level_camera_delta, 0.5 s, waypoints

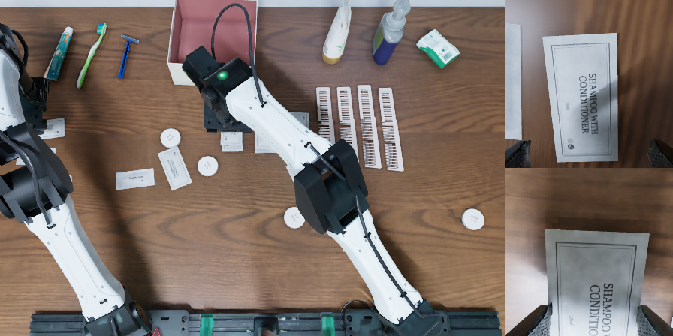R -39 856 397, 0 98 17, 100 0 -1, 46. L -457 840 400, -16 99 -4, -11 2 99, 62. Camera 891, 1 95 32, 100 -1 0

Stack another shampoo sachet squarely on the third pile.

R501505496498500500495 L491498499501496501501
